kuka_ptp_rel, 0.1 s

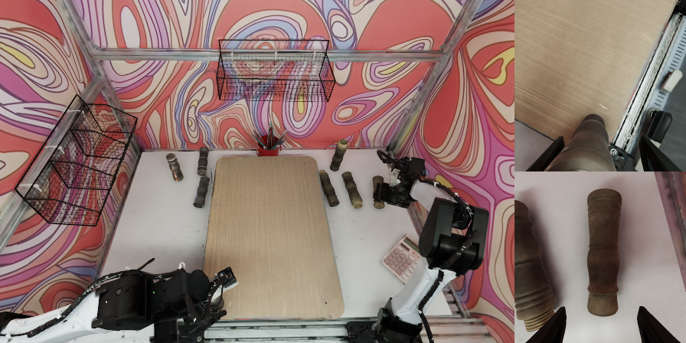R joints -18 110 75 -29 -6 -2, 430 -425 65, 44 -3 -90, -24 -97 -9, 67. L joints -77 35 48 -71 -8 -10, 59 156 192, 25 -48 -84, -89 -45 -1, 67. Camera -112 61 894, 63 -2 -78, -2 -100 1

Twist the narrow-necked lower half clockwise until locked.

R: GRIP(66.0)
L: PTP_REL {A1 -3.53, A2 1.70, A3 0.50, A4 -1.48, A5 -3.55, A6 -7.01}
L: GRIP(68.2)
